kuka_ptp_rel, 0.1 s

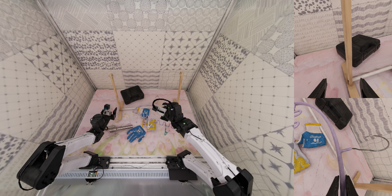R joints 24 59 49 -23 2 -49, 312 -176 231, 77 31 -56, 64 -44 63, 9. L joints -16 73 17 46 -8 9, 359 226 170, 98 -15 -17, -17 -97 -16, 52. Camera -45 -60 800, 63 -1 -77, 0 -100 0

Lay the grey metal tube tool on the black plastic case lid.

R: PTP_REL {A1 -1.06, A2 0.82, A3 -0.69, A4 -0.32, A5 -3.78, A6 1.05}
R: GRIP(0.0)
L: PTP_REL {A1 3.31, A2 -3.40, A3 -0.52, A4 -5.01, A5 6.03, A6 2.77}
L: GRIP(52.0)
